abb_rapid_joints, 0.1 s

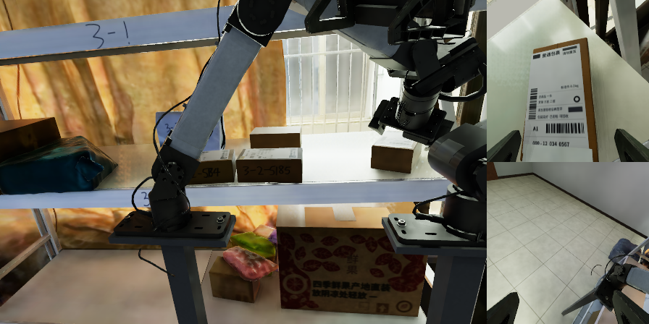R joints 97 32 53 -50 -28 -27, -102 -43 295, -56 72 -42, 72 67 20, 92. L joints -72 126 95 -33 -39 -29, 256 -220 75, 70 -14 -70, -44 -85 -28, 91. Camera -414 5 278, 92 20 -34, 17 -98 -9
T_ROB_R: MoveAbsJ [96.5,31.6,52.8,-49.6,-28.2,-26.8], vmax, fine, tool0;
T_ROB_R: g_MoveTo 91.9;
T_ROB_L: MoveAbsJ [-72.0,125.9,95.1,-33.0,-38.7,-28.8], vmax, fine, tool0;
T_ROB_L: g_MoveTo 91.4;

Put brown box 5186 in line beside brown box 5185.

T_ROB_R: g_MoveTo 91.7;
T_ROB_L: MoveAbsJ [-71.1,125.9,94.4,-31.9,-37.1,-28.0], vmax, fine, tool0;
T_ROB_L: g_MoveTo 92.2;
